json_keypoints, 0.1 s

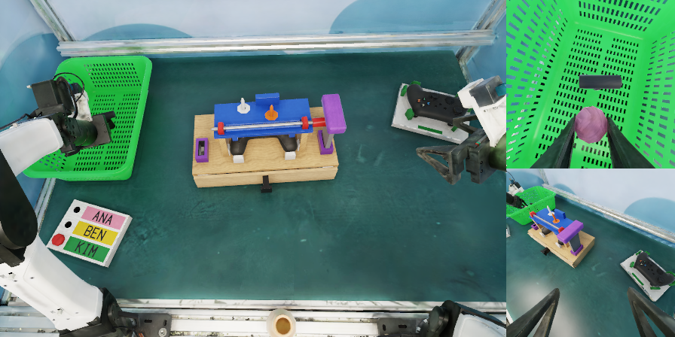R 306 -292 241, 64 51 -58, 62 -79 0, 91. L 449 439 58, 55 15 -82, 28 -96 1, 40. Camera 2 6 708, 47 5 -88, 2 -100 -5
{"right": {"points": [229.4, -353.1, 310.7, 272.2, -249.0, 241.5, 340.7, -335.8, 241.5]}, "left": {"points": [382.6, 420.7, 156.5, 456.9, 409.8, 58.2, 440.3, 467.8, 57.7]}}

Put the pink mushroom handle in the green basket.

{"right": {"points": [229.6, -353.1, 310.8, 272.2, -249.0, 241.5, 340.7, -335.9, 241.4]}, "left": {"points": [381.9, 421.1, 155.3, 455.7, 413.4, 57.1, 440.2, 466.2, 56.7]}}
